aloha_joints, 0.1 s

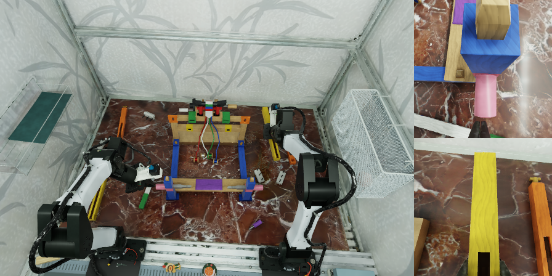R joints 3 112 76 -9 -2 -3, 521 -270 94, 70 8 -71, 11 -99 0, 24. L joints 2 73 50 -62 38 84, 209 202 119, 6 -61 -79, -99 -10 1, 0. Camera -155 -23 967, 57 3 -82, 6 -100 0
[0.028, 1.266, 0.878, -1.087, 0.669, 1.469, 0.00, 0.051, 1.951, 1.319, -0.150, -0.035, -0.046, 0.26]

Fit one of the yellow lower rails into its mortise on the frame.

[0.028, 1.266, 0.878, -1.087, 0.669, 1.469, 0.00, 0.066, 1.788, 1.354, -0.351, -0.060, -0.037, 0.00]
